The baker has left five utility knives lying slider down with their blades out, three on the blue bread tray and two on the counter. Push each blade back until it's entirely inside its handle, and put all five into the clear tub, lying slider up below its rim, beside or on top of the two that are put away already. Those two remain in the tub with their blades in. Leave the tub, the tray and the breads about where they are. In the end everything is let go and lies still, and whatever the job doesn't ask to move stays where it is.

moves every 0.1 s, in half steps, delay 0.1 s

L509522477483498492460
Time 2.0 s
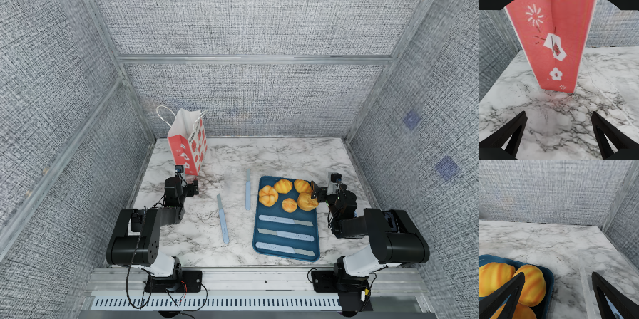C550 R595694380493523597600500507095 L437699386494545589600505504095

L519544454466496483460
L541542423450494471470
L566530402440494463490
L580516390433492460495
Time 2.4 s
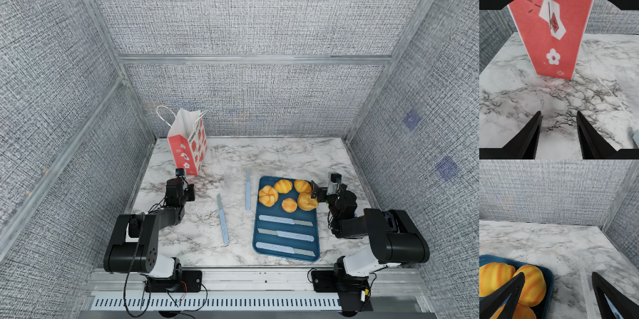C550 R595694380493523597600500507095 L442704377498561579600496505047

L583512382425488461500
L582518372418484468500
L580524360413482474500
L576522359413480484500
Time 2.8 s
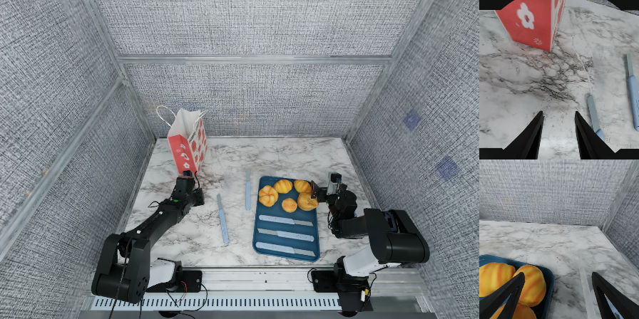C550 R595694380493523597600500507095 L458703363510583555598481510047

L570514362414480492500
L570510372419482505500
L570508376423484514500
L562506389434488521500
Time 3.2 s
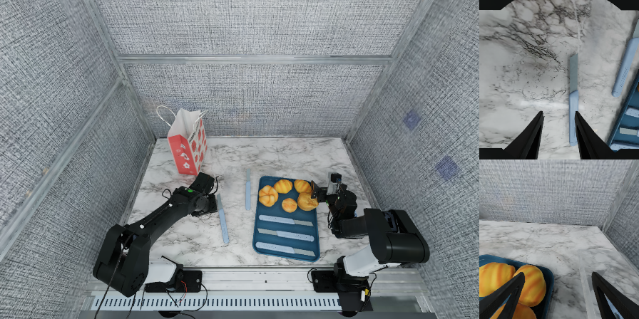C550 R595694380493523597600500507095 L473704347511597522597485519047

L552502404446492523500
L534500432463494519500
L524500455476498515500
L506498473484496510500
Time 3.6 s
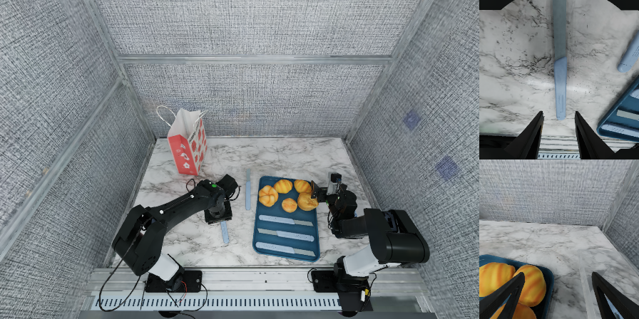C550 R595694380493523597600500507095 L483705337504600502598496520047

L499496482491496509500
L494494487493496507500
L495494489495498505500
L495494491495498505500
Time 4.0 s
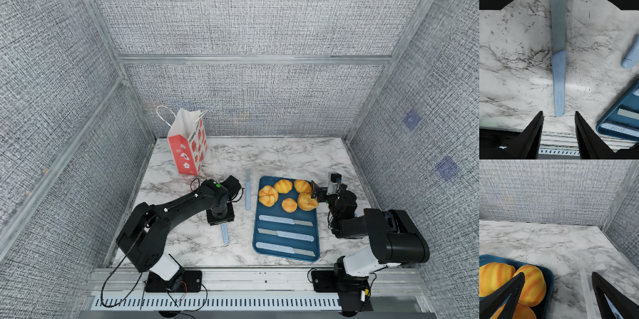C550 R595694380493523597600500507095 L483705336503600500598497521047

L495496491495500505500
L495496491495500503500
L495498493
L497500495
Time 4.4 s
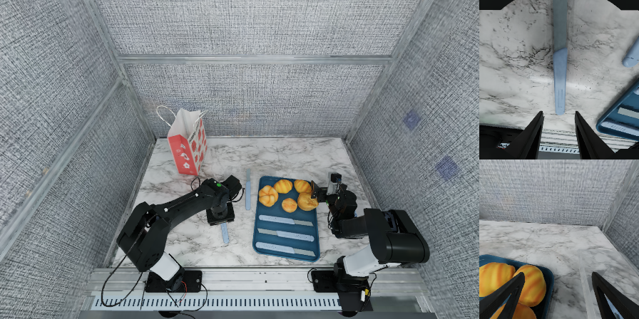C550 R595694380493523597600500507095 L483704335501600499598499522047

hold
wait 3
L507512505504500499500
L515524506507498495500
L516548502505500497500
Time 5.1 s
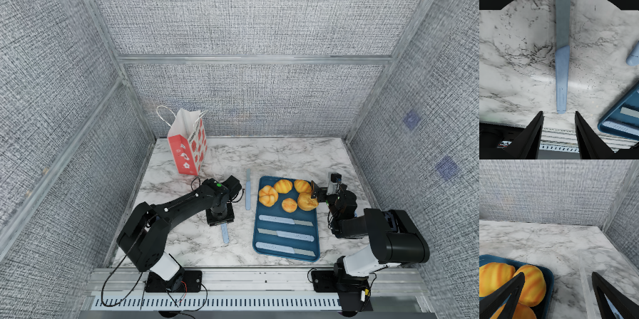C550 R595694380493523597600500507095 L483704335501600498598500522047

L511568495
L503570492
L499562494
L500546500502500498500
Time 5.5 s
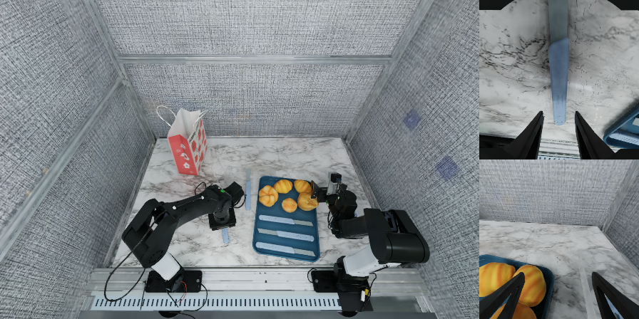C550 R595694380493523597600500507095 L484714333500600498598500521047

L500538500
L498532498
L493530493500500502500
L493522493
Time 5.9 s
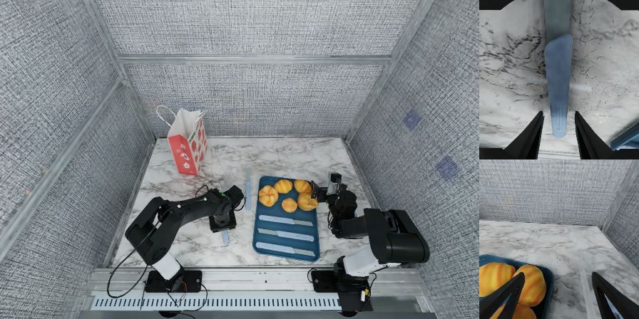C550 R595694380493523597600500507095 L484717333501600498598500521047

L495516495
L495512495
L493512495
L495512495
L495512495
L495510495
L495510495
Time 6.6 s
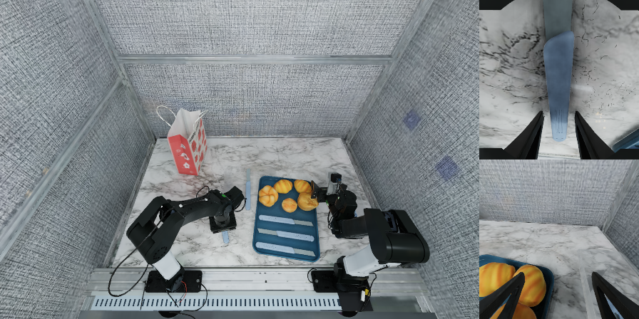C550 R595694380493523597600500507095 L484718333500600498598500521047

L495510495
L495510495
L495510495
L495510495
L495510495
L495504495
L495498495
L495498495
L495498495
L495498495
L495498495
L495498495
L494498497
L496498497
L496498497
L496498497
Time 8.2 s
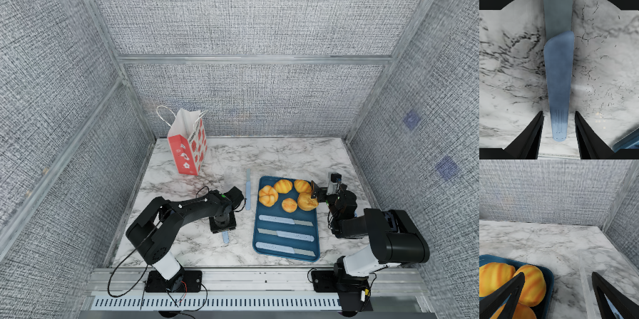C550 R595694380493523597600500507095 L484718333501600499598500521047

hold
hold
hold
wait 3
L501498504
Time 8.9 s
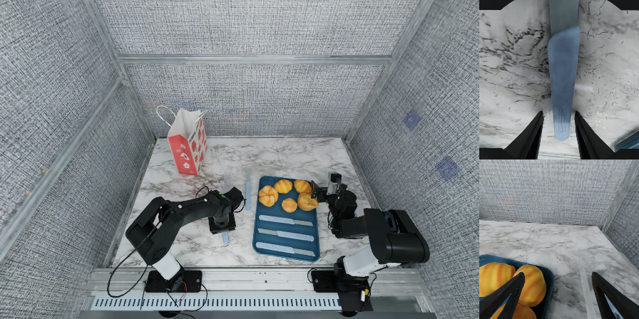C550 R595694380493523597600500507095 L483718332500600498598501521047

L503498505
L503498505
L503498505502500498460
L503498505502500498460
L503500505500500498474
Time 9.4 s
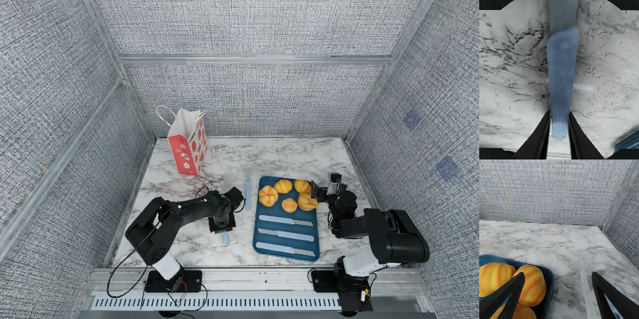C550 R595694380493523597600500507095 L484718332500600498598501521025

L501500504500500498477
L501500504500500498477
L504500503500500498477
R476494499502486502460 L505484495496498497490
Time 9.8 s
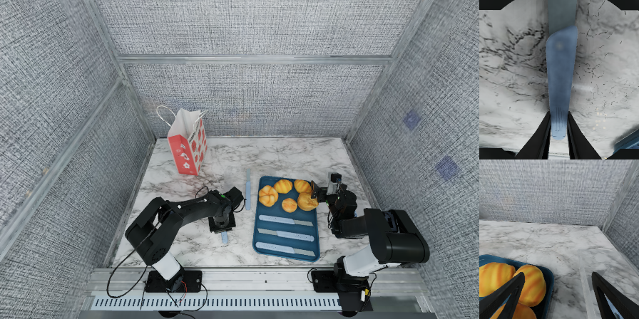C550 R595694380493523597600500507095 L484718332500600498598501521024

R452490497503474506460 L504466488494498497490
R408476495507448511460 L524424499500482468490
R374462492510430514474 L546384515509466437490
R350446491512414516484 L560364533517454405490
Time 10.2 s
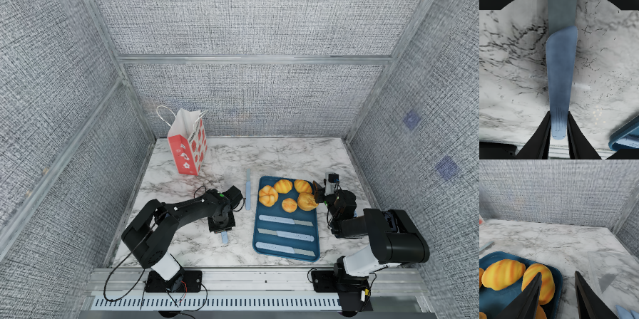C550 R588693380480522595598503520040 L485713332506600498597494525024

R340434492516408516500 L567366542522452388490
R338434488514404516500 L567388538520466386490
R339446482510402514500 L573398540524480386490
R344454478506400513500 L582396548530498389490
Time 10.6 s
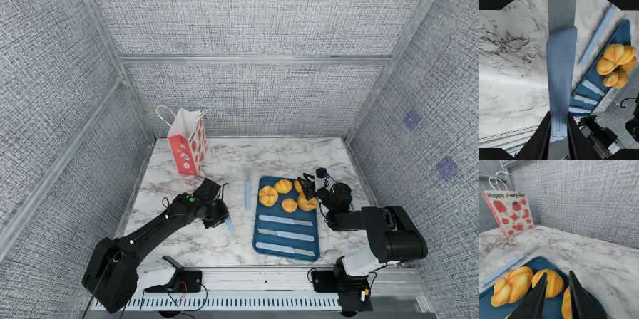C550 R562683381435511576576506564031 L490694337555581520569442544024

R348458475505400511500 L586390552537508392490
R353458471505400509500 L588384553545524397490
R357460468503398506500 L584376548550534400490
R375472456503408505500 L581376544555550409490
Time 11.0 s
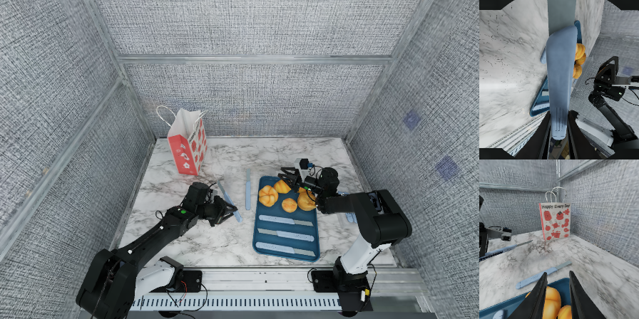C550 R541676381409504542542504591031 L499688342582551526540416537024

R396484447502418502500 L576374535558560415490
R430502450498442500500 L567384527559562427490
R454506465496462499500 L558394520557562439490
R478508481496480499500 L544408520549548456490
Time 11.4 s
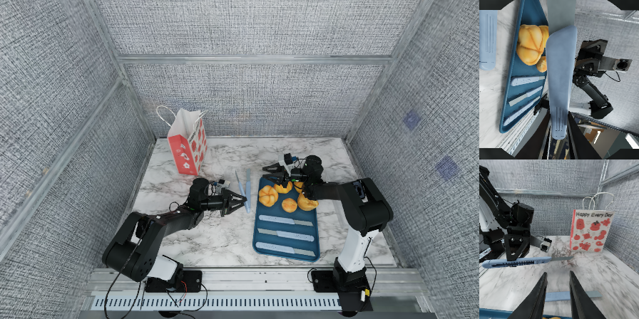C550 R524672376400501505505500600031 L509682349598518513515404522024

R491508493496490499500 L528422518543534470490
R496506499496494499500 L511438506533520480490
R498504502 L504460499522514487490
R498504502 L500474498515510492490
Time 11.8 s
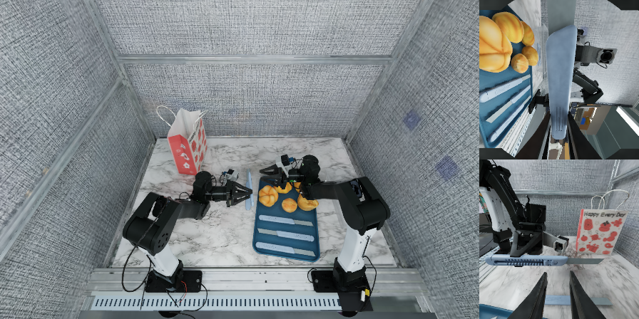C550 R522672374400501499499501600031 L514674352600503500503400507024

R498504502 L500480500513508494490
L500482502513506494490
L499482504513504494490
L501484504511502495490
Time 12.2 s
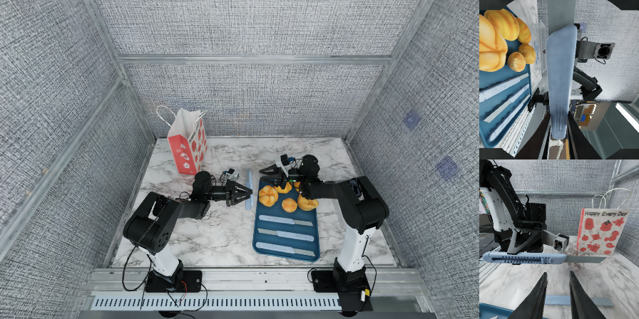C550 R522673374400501498498502600031 L514673352600502498502400505024

L502488502508502497490
L500492502
hold
hold
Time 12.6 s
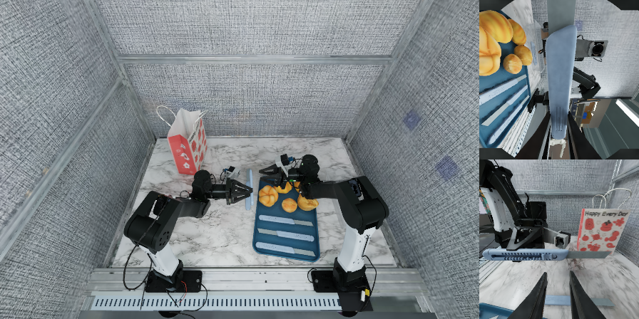C550 R522673374400501498498502600031 L514671352600500497501400501024

hold
hold
R490498497500500500469
R483496492500500500469
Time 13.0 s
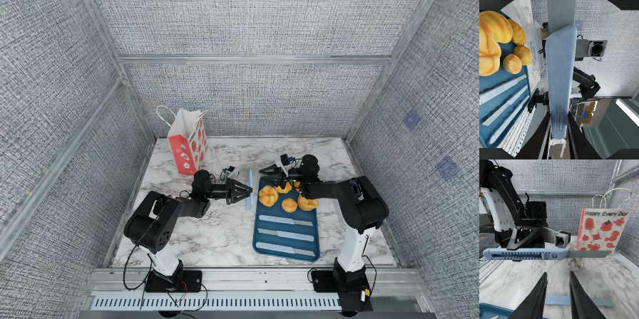C550 R522673374400501498498502600021 L514671352600500496500400501024

R461494489500500500489
R441492486500498500500
R443492492
R455496502
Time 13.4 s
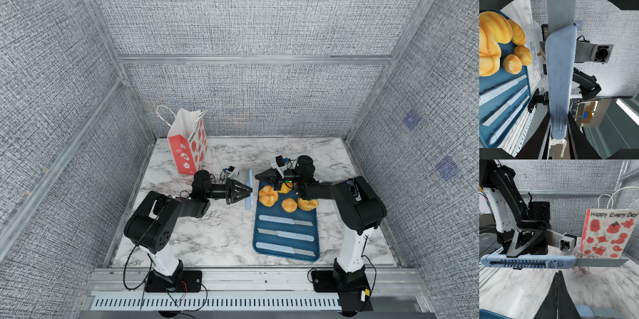C550 R514672371400501494494502600000 L514671352600500497500400500024

R477502509
R485504506 L505502497
R490502501 L505502495
R490502501 L505502493
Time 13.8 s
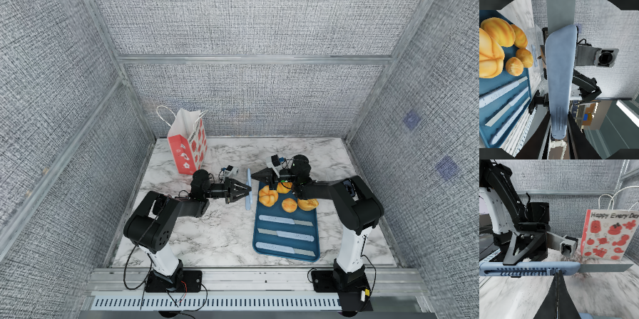C550 R513672372400501496496502600000 L513671354600501499501400501024

R491500493 L505500493
R490500484 L505500493
R492500469 L505500493
R494500453 L505500491
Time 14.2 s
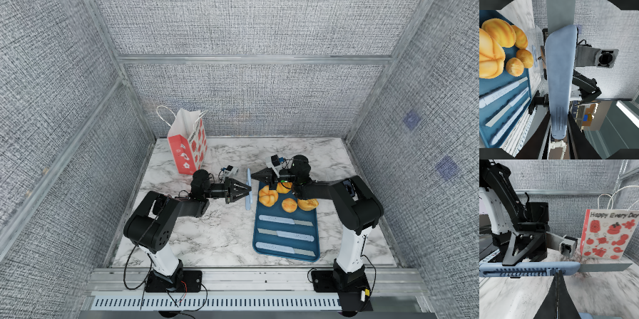C550 R513672372400501497497503600000 L513671354600501499501400502024

R496496431 L505498491
R496490413502494500500 L503494494
R493490394504490501500 L500494500
R493488390506490501500 L497494504
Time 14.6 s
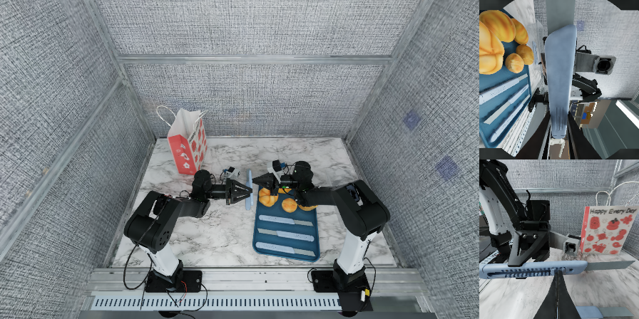C550 R514674365400502502503505600000 L514672352600501495502400503024

R493488390506488503500 L497494508
R493488392506488503500 L499496508502494498490
R494490400506488503500 L499498510
R495492404504488501500 L499498510
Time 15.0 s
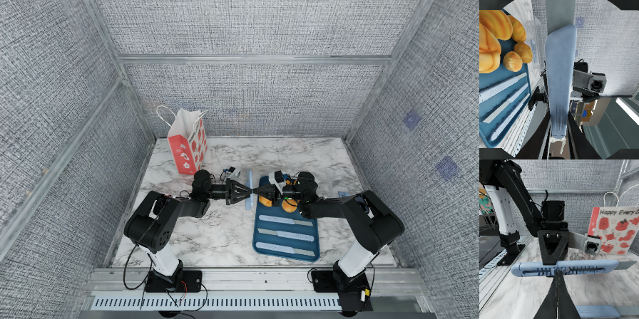C550 R515673354400502502502504600000 L514671351600501494501400501024

R495494419504488501500 L499500510
R496496431502488500500 L499502510
R495496449502490500500 L499504510496494501490
R496496459502490500500 L499504508496494501490
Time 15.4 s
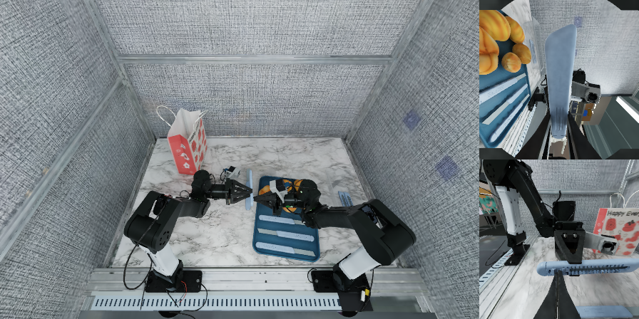C550 R515672346400502502502503600000 L514671351600500494500400500024

R501498464502488500500 L499504508498494502490
R505496462502488500500 L499504508
R517496462504488501500 L499504506
R531496466504488501500 L497502504
